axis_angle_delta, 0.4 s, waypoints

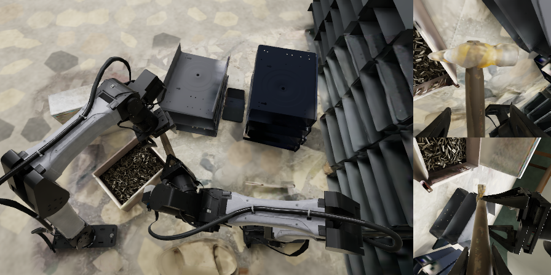R 191 5 218, 83 33 -44, 28 45 85, 25. L 278 39 189, -4 -33 -94, 48 -83 27, 69. Camera -27 -81 875, 40 -2 -91, -2 -100 1

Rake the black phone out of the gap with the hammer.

right position: 0.1 -0.4 0.7; rotation: 0.75 -0.53 -0.39 1.4; gripper: 0.0
left position: -0.5 2.5 4.6; rotation: 0.45 -0.51 -0.73 6.6; gripper: 7.0
